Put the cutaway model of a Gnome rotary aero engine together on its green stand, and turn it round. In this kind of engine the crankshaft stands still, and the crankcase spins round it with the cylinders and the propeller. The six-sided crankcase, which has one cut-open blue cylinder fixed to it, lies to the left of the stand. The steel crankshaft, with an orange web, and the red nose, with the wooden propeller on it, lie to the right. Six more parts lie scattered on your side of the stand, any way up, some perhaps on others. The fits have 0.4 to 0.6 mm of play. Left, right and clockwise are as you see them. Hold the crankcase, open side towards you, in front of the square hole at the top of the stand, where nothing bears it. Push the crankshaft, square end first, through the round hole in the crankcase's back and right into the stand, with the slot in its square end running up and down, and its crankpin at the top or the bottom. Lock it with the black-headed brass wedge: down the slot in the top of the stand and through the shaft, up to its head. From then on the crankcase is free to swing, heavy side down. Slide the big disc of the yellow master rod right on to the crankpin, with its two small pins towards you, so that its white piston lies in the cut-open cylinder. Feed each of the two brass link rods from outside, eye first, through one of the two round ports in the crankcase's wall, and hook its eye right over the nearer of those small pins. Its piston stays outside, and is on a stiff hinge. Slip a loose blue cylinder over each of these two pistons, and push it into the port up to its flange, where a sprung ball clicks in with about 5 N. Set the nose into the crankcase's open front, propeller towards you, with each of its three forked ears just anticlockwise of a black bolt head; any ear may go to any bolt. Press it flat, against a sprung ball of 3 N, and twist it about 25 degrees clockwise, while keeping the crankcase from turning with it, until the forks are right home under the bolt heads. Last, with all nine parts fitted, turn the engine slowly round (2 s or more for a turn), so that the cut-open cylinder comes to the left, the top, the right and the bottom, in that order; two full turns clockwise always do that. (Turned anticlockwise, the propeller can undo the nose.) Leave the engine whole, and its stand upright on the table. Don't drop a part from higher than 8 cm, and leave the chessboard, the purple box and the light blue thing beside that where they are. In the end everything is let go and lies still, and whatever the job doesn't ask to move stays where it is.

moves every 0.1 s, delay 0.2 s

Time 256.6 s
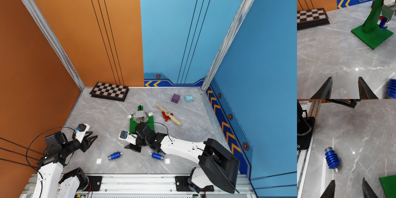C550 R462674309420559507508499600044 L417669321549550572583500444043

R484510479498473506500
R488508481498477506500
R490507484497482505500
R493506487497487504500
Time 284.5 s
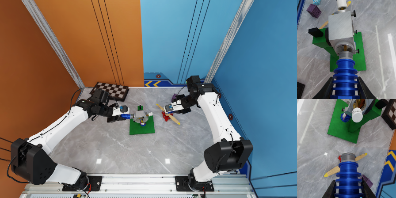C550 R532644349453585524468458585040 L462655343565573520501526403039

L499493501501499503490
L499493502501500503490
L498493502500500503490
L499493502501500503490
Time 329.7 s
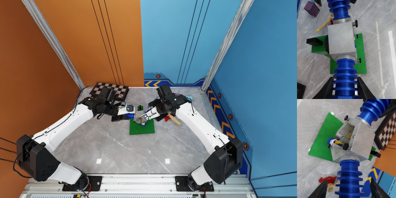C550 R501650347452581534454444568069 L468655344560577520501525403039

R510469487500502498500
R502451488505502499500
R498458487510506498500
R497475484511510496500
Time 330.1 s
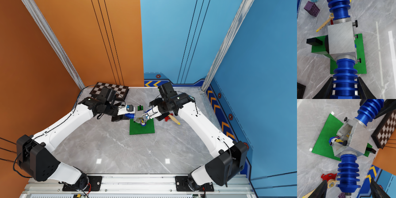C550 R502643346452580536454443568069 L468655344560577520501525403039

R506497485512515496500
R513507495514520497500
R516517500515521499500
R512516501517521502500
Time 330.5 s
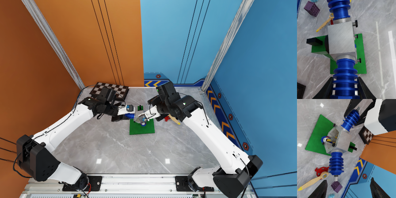C550 R501631340455574550457433560069 L468655344560577520501525403039

R506523501518520506500
R501527502518519508500
R500519507513515507500
R498514510514516511500
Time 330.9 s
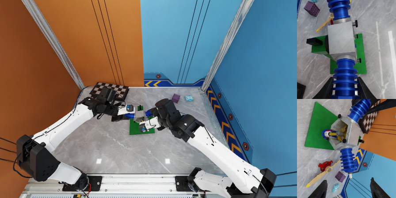C550 R504639335464566567465425556069 L468655344560577520501525403039

R498510510516516513500
R498513505514514512500
R499511504511512510500
R499505506510510510500
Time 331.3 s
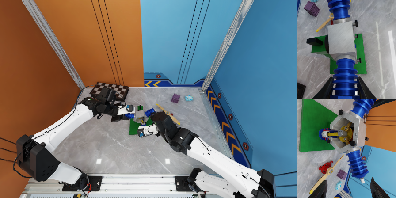C550 R504647334469555578476417550069 L468655344560577520501525403039

R500505504508508509500
R501507502506507507500
R501507502505506506500
R500508501504505506500
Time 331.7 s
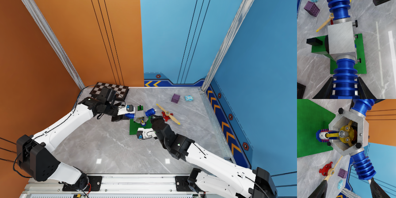C550 R504651334471547584485412544069 L468655344560577520501525403039

R501509500503505505500
R501509500503505505500
R501507500503504504500
R501506501502504503500
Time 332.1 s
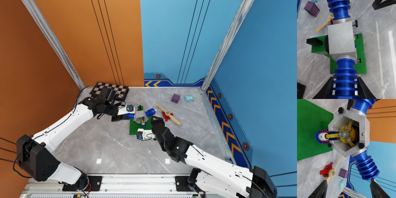C550 R504653334472543586489410542069 L468655344560577520501525403039

R501504502501503503500
R501503502501503502500
R501504501
R501505501
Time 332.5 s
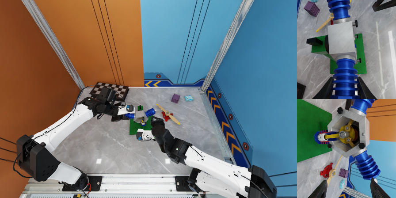C550 R503653334473541587492409540069 L468655344560577520501525403039

R501506500
R501506500
R500504500
R499503500
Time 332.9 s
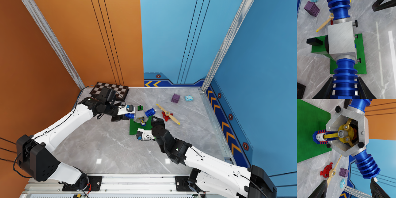C550 R504653334474540588494408540069 L468655344560577520501525403039

hold
hold
hold
hold
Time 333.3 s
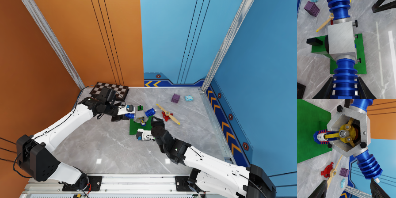C550 R504654334475540588494408540069 L468655344560577520501525403039

R510502505495501499486
R520504509490502499486
R531502515486505500491
R535495518484506502500
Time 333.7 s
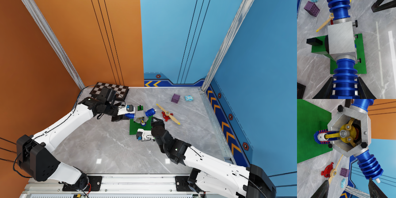C550 R505655335476542588493409541059 L468655344560577520501525403039

R530492515485504504500
R530495512483504505500
R531501510480503506500
R524503507481502506500
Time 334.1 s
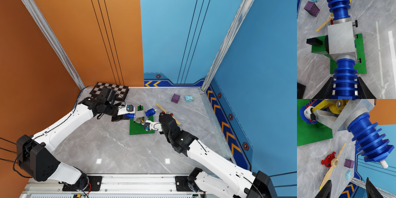C550 R517653343485551584500415552055 L468655344560577520501525403039

R525503507480503508500
R526503507479504511500
R520502504483503510500
R520501506484504511500
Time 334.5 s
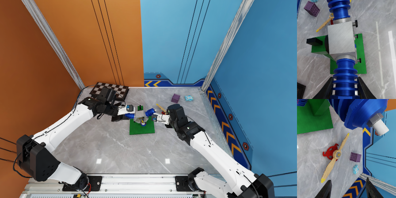C550 R528653348489564576510424565055 L468655344560577520501525403039

R519502507484505513500
R517505513482508515500
R511510514482510517500
R498517511481510517500
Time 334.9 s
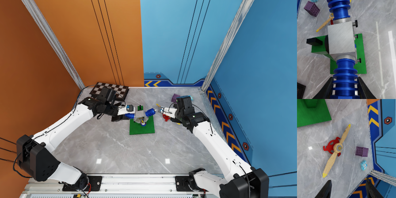C550 R538653354490573568524436573055 L468655344560577520501525403039

R491521510480511518500
R489521511480513518500
R490520512481515517500
R491520511481515516500
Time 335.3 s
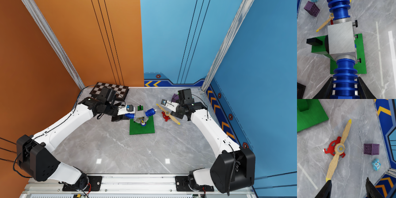C550 R539659361487582556541453578055 L468655344560577520501525403039

R491520511481516516500
R494512505485511512500
R495511503485512511500
R495510501486511511500
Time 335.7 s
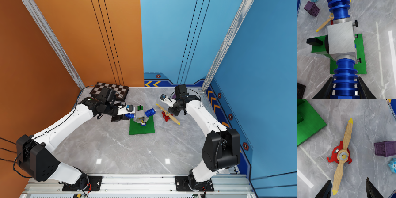C550 R536667367485588544558472577055 L468655344560577520501525403039

R495511503486511511500
R496509499488508509500
R497507498489506507500
R497504498491505507500
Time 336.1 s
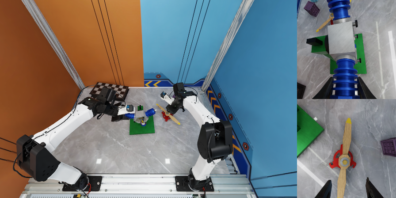C550 R535671370483591537568484572055 L468655344560577520501525403039

R497503500492505506500
R497505500491505506500
R497506500491505506500
R497506500491505506500
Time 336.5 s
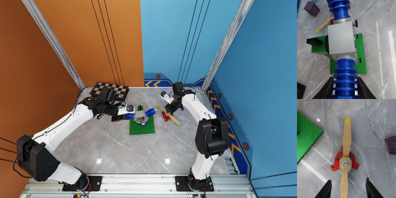C550 R534673372482593533572490568055 L468655344560577520501525403039

R498505498492504506500
R499502496493502505500
R500499495494501504500
R500498494495500504500
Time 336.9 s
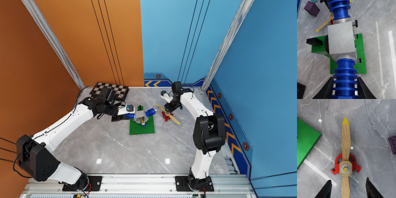C550 R534675374481594530576494565055 L468655344560577520501525403039

R499498494496500503500
R499500494496499503500
R500499495496499503500
R500499497497499502500
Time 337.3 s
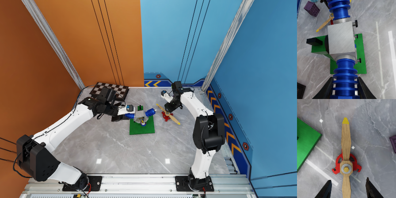C550 R534675373480594529577496564055 L468655344560577520501525403039

R500500498
R499501498
hold
hold
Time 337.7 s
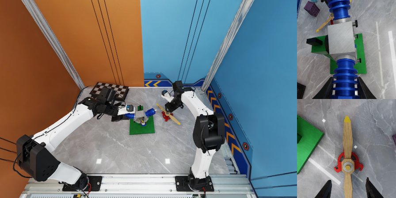C550 R534675373478594526577500564055 L468655344560577520501525403039

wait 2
R498505507504500499500
R495510514506500499500
R495521514506500499500
R495530510504500498500
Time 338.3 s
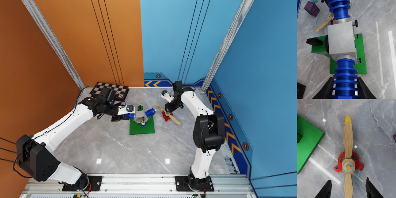C550 R534675373478594526577500564055 L468655344560577520501525403039

R496531506502500498500
R497526504501500498500
R499519503
R500516500501501498500
